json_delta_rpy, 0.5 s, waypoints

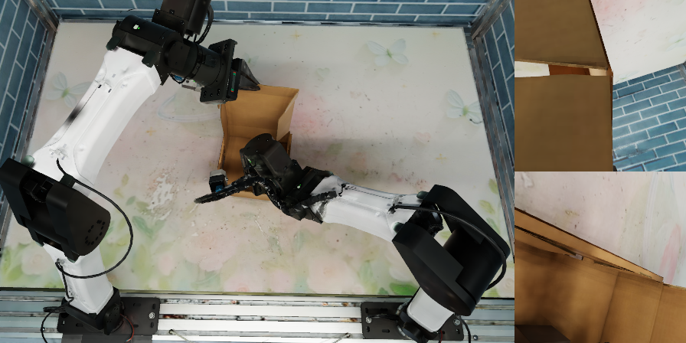R 332 36 63, 60 43 -68, 66 21 72, 0. L 395 21 242, 12 -72 -69, 96 -10 27, 2. Camera 0 9 839, 36 0 -93, 2 -100 0

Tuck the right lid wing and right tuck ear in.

{"right": {"position": {"x": 1.0, "y": -3.7, "z": 11.5}, "rotation": {"roll": 1.2, "pitch": -1.5, "yaw": -0.5}}, "left": {"position": {"x": -0.1, "y": -0.2, "z": -0.5}, "rotation": {"roll": 0.2, "pitch": 0.1, "yaw": -0.3}, "grip": 0.00}}
